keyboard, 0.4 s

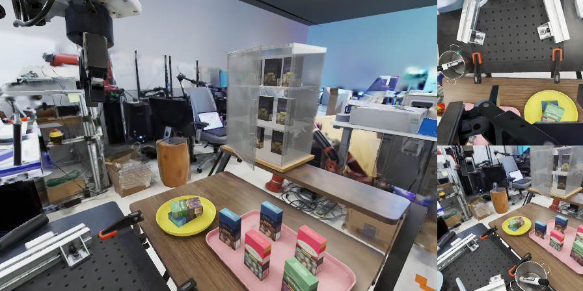R -233 52 393, 0 97 -25, -60 20 78, 86. Camera 427, 0 32 95, 100 0 0

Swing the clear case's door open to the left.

> d36 f9 w22 i2 e2 l3 x36
